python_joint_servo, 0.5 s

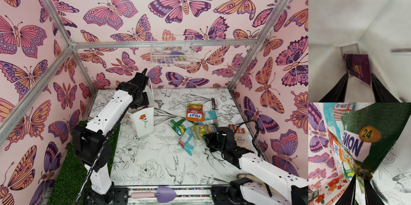R joints 14 65 19 -1 0 90, 280 -234 62, 68 17 -72, -70 -16 -70, 17. L joints -24 108 105 -60 -9 -34, 428 150 212, 47 -3 -88, 19 -97 13, 50. Camera -52 69 798, 64 0 -77, -1 -100 -1
right.servo_j([0.253, 1.131, 0.334, -0.011, 0.008, 1.577])
right.gripper.move(0.017)
left.servo_j([-0.417, 1.888, 1.824, -1.046, -0.165, -0.588])
left.gripper.move(0.050)

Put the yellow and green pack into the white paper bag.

right.servo_j([0.081, 0.998, 0.571, -0.235, -0.306, 1.560])
right.gripper.move(0.013)
left.servo_j([-0.421, 1.866, 2.055, -1.251, -0.092, -0.641])
